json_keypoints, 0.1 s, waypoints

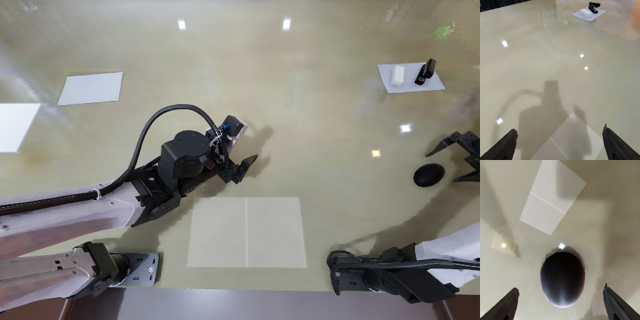R 270 -563 38, -10 17 -98, -84 -54 0, 83. L 283 9 118, 63 -64 -44, -71 -70 0, 83. Camera 54 3 555, 40 2 -91, 2 -100 -1
{"right": {"points": [282.7, -583.5, 155.4, 313.6, -535.4, 38.0, 226.8, -591.2, 37.6]}, "left": {"points": [207.9, 86.3, 170.5, 246.5, -26.8, 117.6, 320.3, 45.6, 117.7]}}

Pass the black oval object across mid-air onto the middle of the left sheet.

{"right": {"points": [279.4, -580.2, 136.1, 307.8, -529.4, 19.0, 220.9, -586.2, 19.4]}, "left": {"points": [207.5, 85.4, 171.2, 246.5, -27.4, 117.9, 320.2, 45.6, 118.3]}}
